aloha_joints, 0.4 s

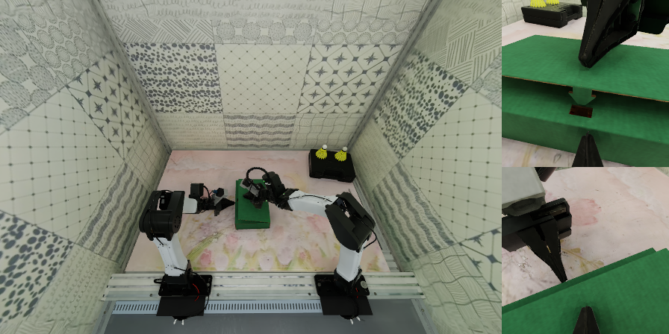R joints 40 109 66 7 -26 -18, 346 75 102, 27 79 -54, 94 -33 -1, 0. L joints -1 109 42 14 71 50, 333 140 57, 17 -95 -25, -98 -18 3, 0. Camera -94 53 859, 63 0 -77, 0 -100 0
[-0.021, 1.902, 0.741, 0.249, 1.245, 0.881, 0.00, 0.694, 1.900, 1.158, 0.114, -0.449, -0.312, 0.00]

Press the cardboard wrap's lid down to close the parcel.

[-0.021, 1.902, 0.742, 0.248, 1.245, 0.882, 0.00, 0.718, 1.941, 1.179, 0.144, -0.431, -0.296, 0.00]
